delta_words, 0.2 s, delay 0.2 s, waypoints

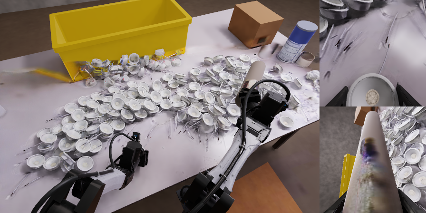R 338 572 482, 15 39 91, 27 87 -42, 70. L -103 838 380, 11 69 72, 99 -1 -15, 70. Camera 874, 0 79 61, 100 0 0

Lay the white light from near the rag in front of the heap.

R left 83 down 25 away 45 ccw 26 tipright 13 close 41 L left 1 down 5 near 1 tipnear 1 ccw 1 open 22
